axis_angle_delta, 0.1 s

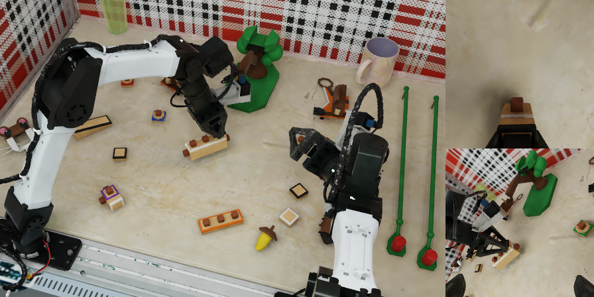R 280 -211 187, 76 58 -29, 27 -68 -68, 94. L 360 6 70, 7 -32 -94, -76 -63 16, 30. Camera -397 -216 952, 62 17 -77, 27 -96 0

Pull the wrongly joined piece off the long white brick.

right position: -5.7 5.5 1.9; rotation: 0.66 0.56 0.50 27.4
left position: -3.7 0.4 7.8; rotation: -0.85 0.29 0.43 28.1; gripper: 0.0
